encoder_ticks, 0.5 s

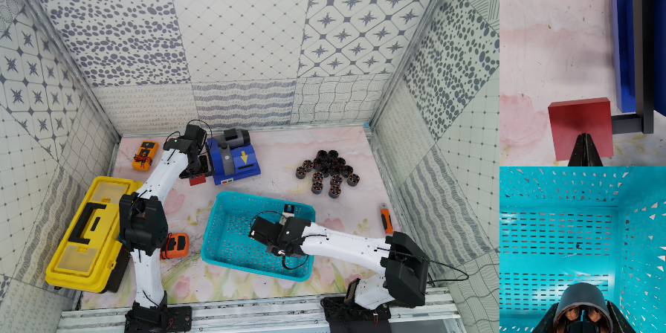R joints 61 86 61 -59 20 72, 185 -94 103, 32 -8 -94, -23 -97 1, 43. L joints -16 121 109 -61 -8 -22, 466 197 114, 29 5 -96, 12 -99 -1, 2. Camera -108 22 995, 56 -2 -83, -6 -100 -1
2739,3028,2744,1377,2273,2871,43,1863,3427,3288,1357,1956,1801,2

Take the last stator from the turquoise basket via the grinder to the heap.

2642,3113,2986,1268,2247,2672,32,1863,3427,3288,1357,1956,1801,2
